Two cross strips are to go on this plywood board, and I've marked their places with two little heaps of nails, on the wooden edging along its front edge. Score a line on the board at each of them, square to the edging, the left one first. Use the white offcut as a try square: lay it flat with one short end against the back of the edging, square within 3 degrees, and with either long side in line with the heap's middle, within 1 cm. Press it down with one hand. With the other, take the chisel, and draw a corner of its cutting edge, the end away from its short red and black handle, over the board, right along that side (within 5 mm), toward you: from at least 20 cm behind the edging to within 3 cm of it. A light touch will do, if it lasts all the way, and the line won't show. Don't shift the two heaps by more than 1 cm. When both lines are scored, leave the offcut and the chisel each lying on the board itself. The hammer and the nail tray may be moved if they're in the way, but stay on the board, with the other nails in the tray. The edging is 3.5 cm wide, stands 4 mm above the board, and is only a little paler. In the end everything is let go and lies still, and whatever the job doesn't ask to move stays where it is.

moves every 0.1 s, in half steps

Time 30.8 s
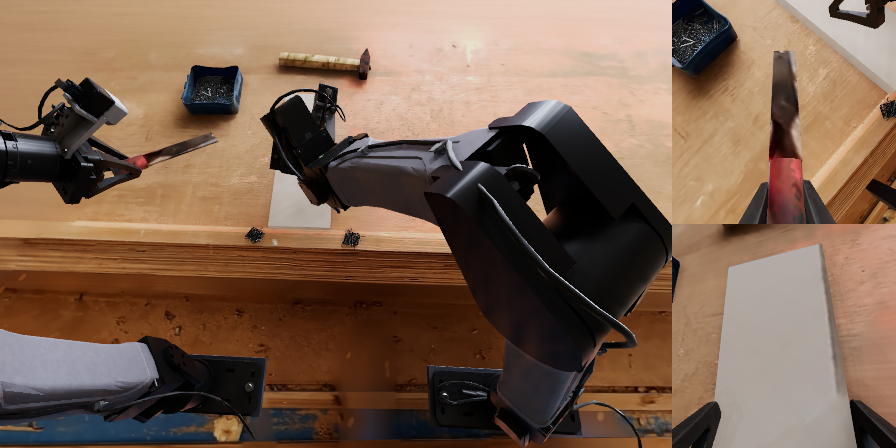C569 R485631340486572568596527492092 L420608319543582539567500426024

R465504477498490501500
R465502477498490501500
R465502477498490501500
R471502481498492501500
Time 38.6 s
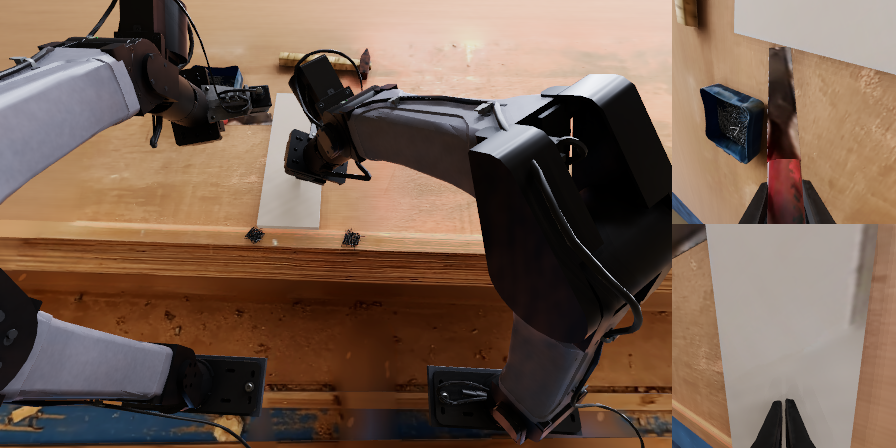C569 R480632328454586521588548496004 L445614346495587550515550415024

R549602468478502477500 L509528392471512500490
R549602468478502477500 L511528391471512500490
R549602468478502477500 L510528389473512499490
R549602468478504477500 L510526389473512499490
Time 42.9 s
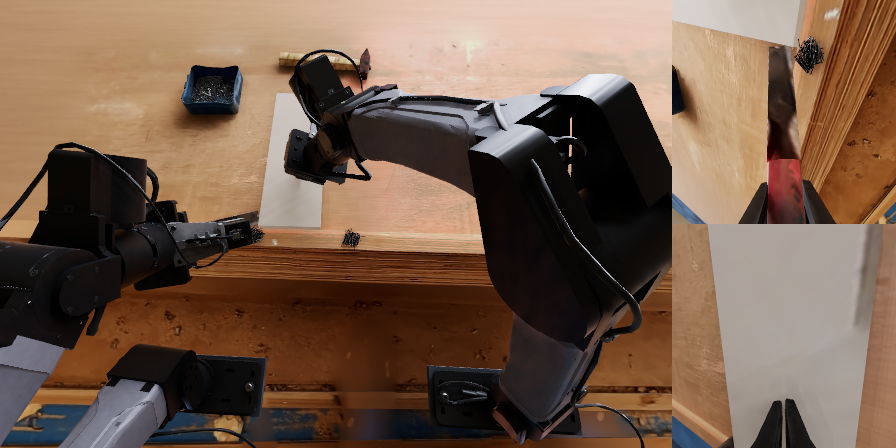C569 R480632328454586521588548496004 L443613293493588547512547413024

R542582476483502482500 L495482545
R533562486489502485500 L488468559
R523534498494502492500 L473448564
R515506508500502496500 L458428566510498502490
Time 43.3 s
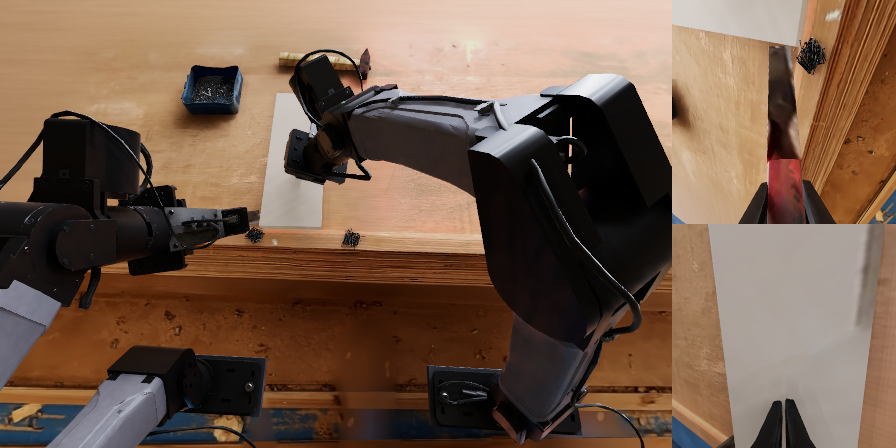C569 R480632328454586521588548496004 L442612296497592538512538408024

R514486511 L446430568515494499490
R514468511501502497500 L434438571520490500490
R515456513 L424454573517484494490
R516452510 L420464575515480489490
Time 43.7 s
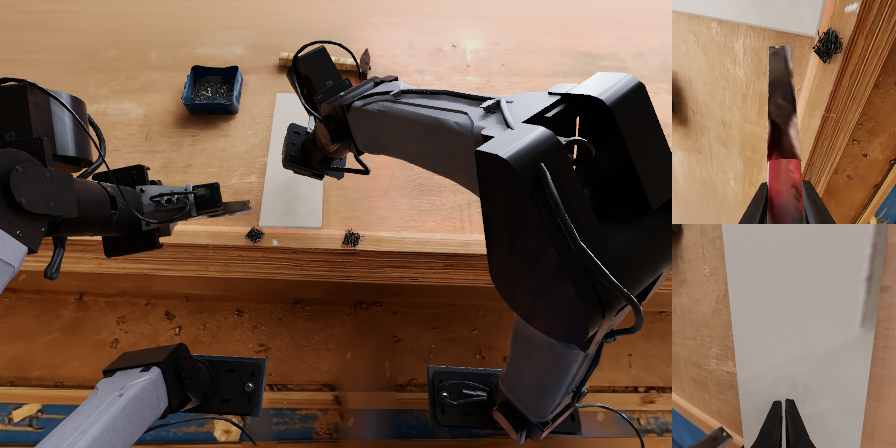C569 R479629329454586521588548496004 L436610300505594535519533408024

R509458515508502489540 L418464579513474481490
R507464523516502482540 L416464580513470476490
R501474539530504461540 L415466578511468471490
R493482545540504444540 L417470572508466465490
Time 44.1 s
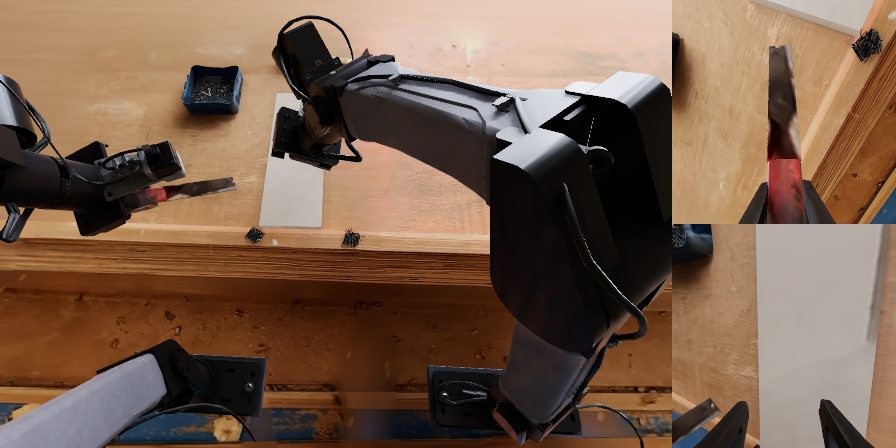C569 R477620333459586530590543500062 L427609307519592534538524411024

R489494556550506428539 L418474565505464464490
R498520565552510413520 L422478559503464463490
R516546567550514405505 L427482552501466464490
R530550568550516404500 L432484548497466466490
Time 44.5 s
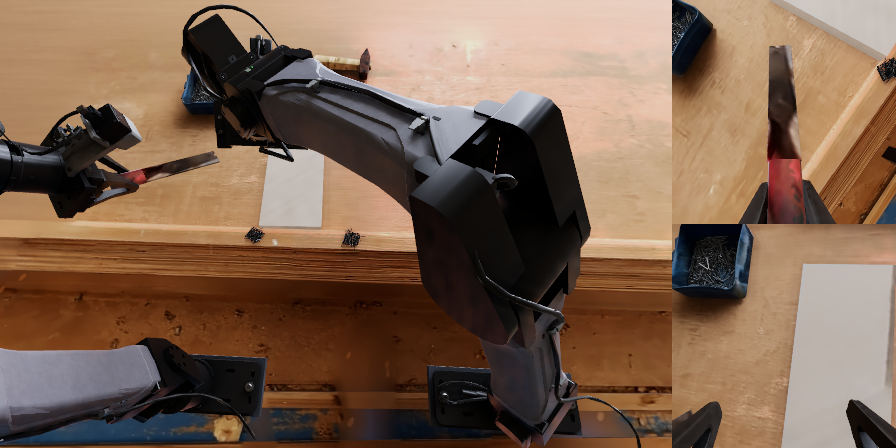C569 R466616340484583554599514508090 L419609314536586535555510417024

R539538559544516415500 L437486541497468470490
R542524551538514427500 L442486536496470478490
R545528539527514445500 L452488525497478488490
R542540529518512458500 L460490519499484498490
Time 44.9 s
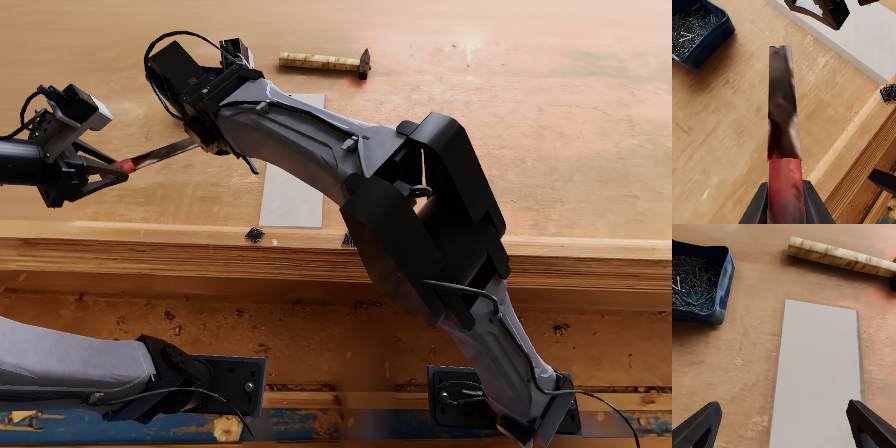C569 R466617346506573568599487505090 L415608318546581537563499422024

R538562520511510466500 L464492513500488504490
R530580517507508472500 L464494513500488509490
R525586515507506477500 L459494513500488509490
R523588511505506478500 L459496513499488512490
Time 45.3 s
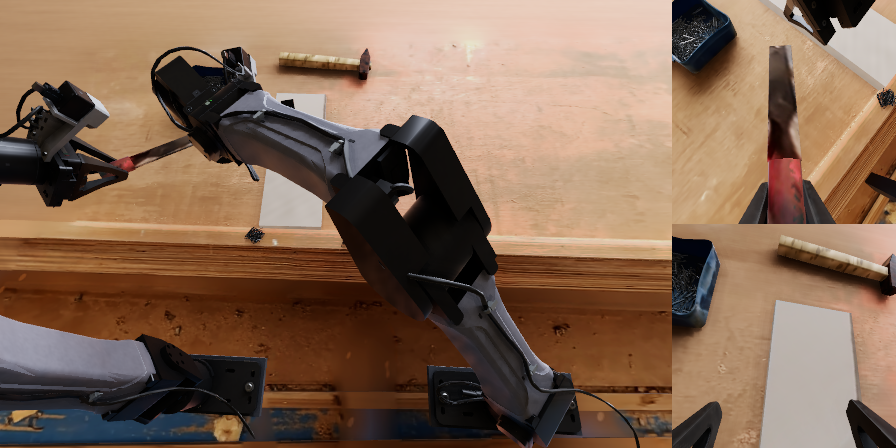C569 R467622348511570570598481503090 L415607318547580538565498424024

R524576509504506480500 L463498511499490512490
R523562507502504481500 L472504507498494510490
R524552504501504484500 L480506505498496510490
R526548503501504484500 L482506504500498509490
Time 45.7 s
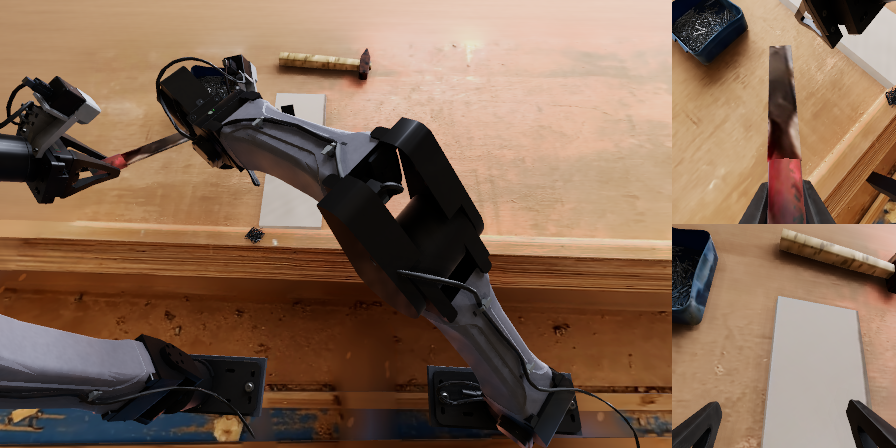C569 R467624348512569571598481503090 L412607319544581538567498426024

R528550502500506482500 L487502506502500508490
R528548502500506482500 L492500506
R524542504499504485500 L495500504
R519530502499504489500
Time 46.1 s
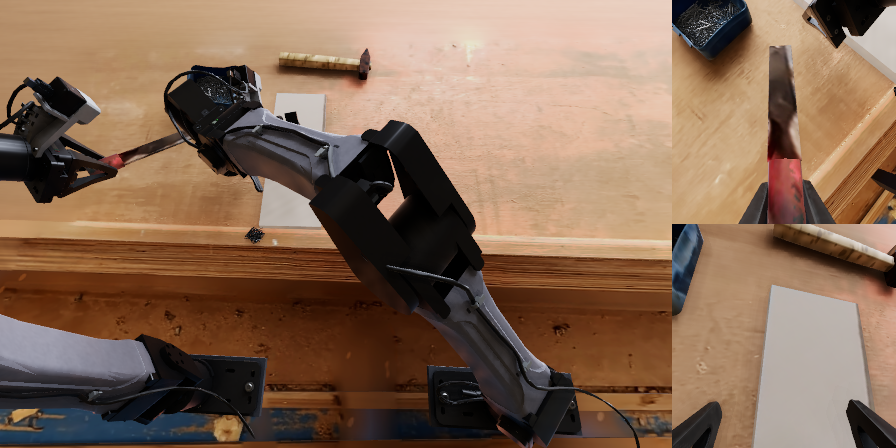C569 R469630348517569571597475502090 L411607319542582538568500426023

R512514503501502493500
R507498506
R504496505
R504498503
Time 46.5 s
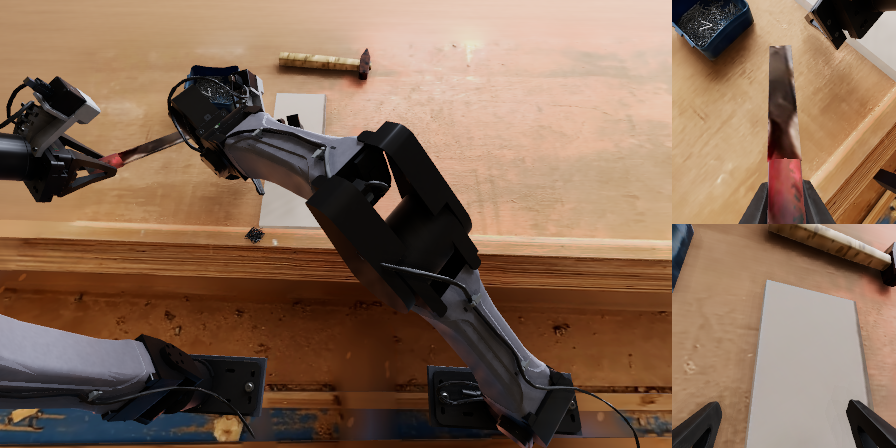C569 R470631348519568571596473501090 L411607319541582539568501426023

hold
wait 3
R508498498496500502500
R515498499494500501500
R526498499492502502500
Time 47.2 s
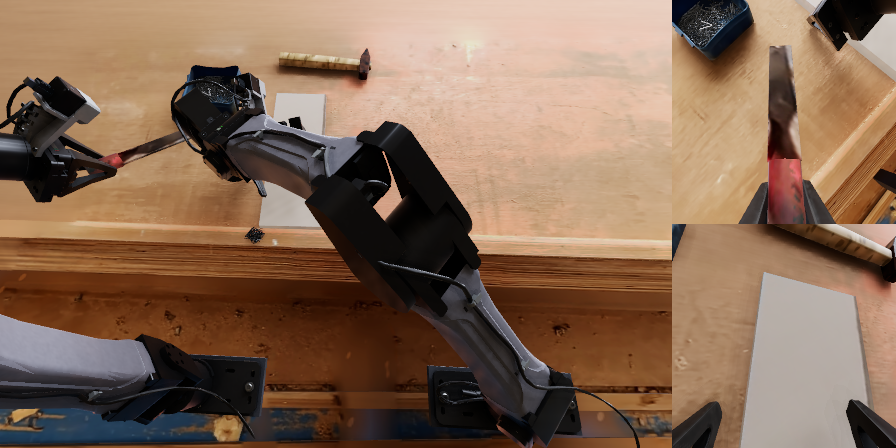C569 R471632348520568570596471501090 L411607319541582539568501426023

R534492502493502503500
R543488497493500503500 L519498498
R553488490492498502500 L534498497
R562488486492498502500 L554498497
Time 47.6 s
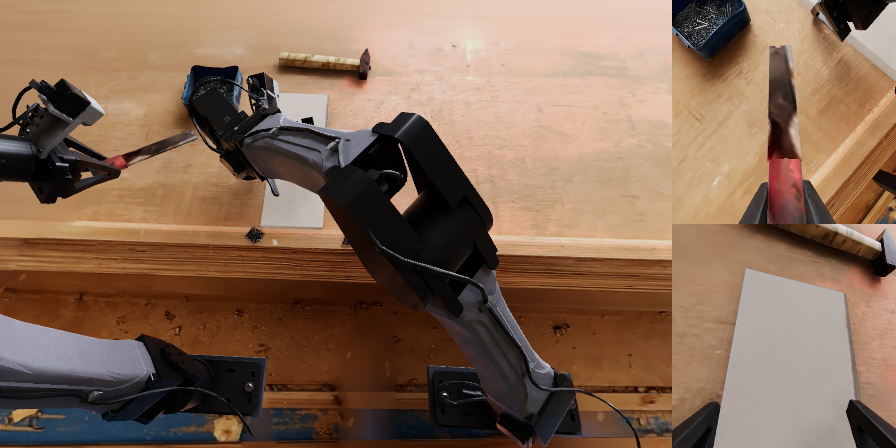C569 R477633348520568570596473499091 L413609319542582538567499426023

R567486484492498502500 L570492498
R575486480491498500500 L577486499
R578486479491498500500 L579488498504496500490
R579486476494498501500 L581490499503494501490
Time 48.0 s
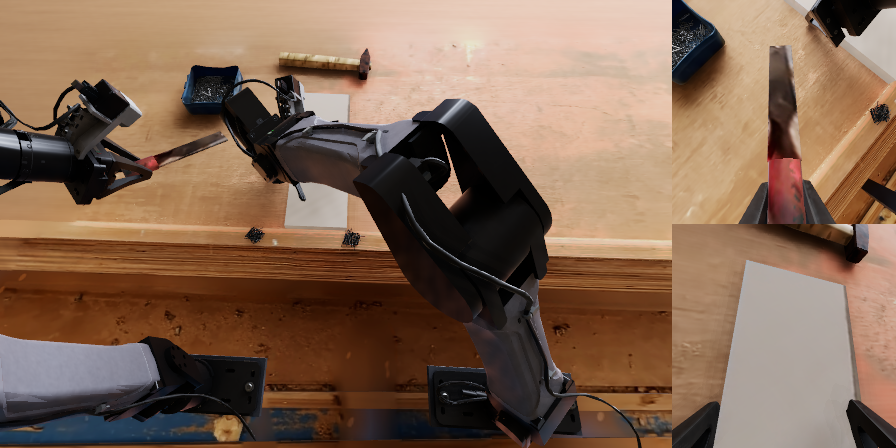C569 R488633346521569569596473499091 L426608318544582537565499424023

R581488475494496501500 L582492501503492501490
R578488474494496501500 L581492504503492501490
R577488475494496501500 L580492504504490503490
R572488475494496501500 L571494506504488503490
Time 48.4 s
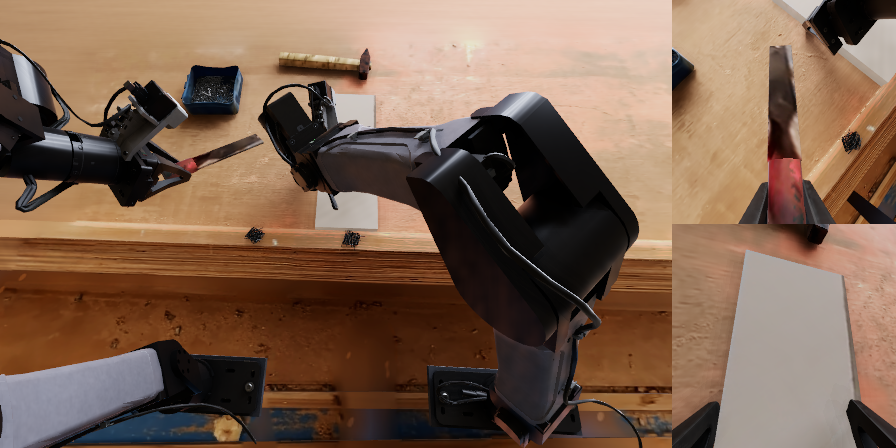C569 R501633342521570568596472498091 L442608317545582535564498423023

R564488476494496501500 L563494508504488503490
R546488480494496501500 L540494510504488503490
R536490483494494501500 L530494512505488502490
R530490484496494502500 L525494510506490504490
